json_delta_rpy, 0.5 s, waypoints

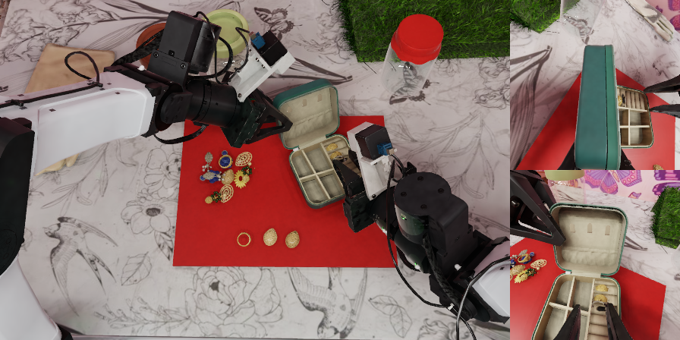R 280 -86 74, 79 47 -39, 51 -86 -1, 26. L 345 8 84, 11 -78 -61, -84 -40 36, 23. Camera -1 4 720, 39 6 -92, 2 -100 -6

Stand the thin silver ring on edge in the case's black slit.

{"right": {"position": {"x": -0.9, "y": 1.7, "z": 2.1}, "rotation": {"roll": -0.1, "pitch": 0.5, "yaw": 0.0}}, "left": {"position": {"x": -0.2, "y": -0.1, "z": 0.1}, "rotation": {"roll": 0.3, "pitch": -0.2, "yaw": 0.1}, "grip": 0.12}}
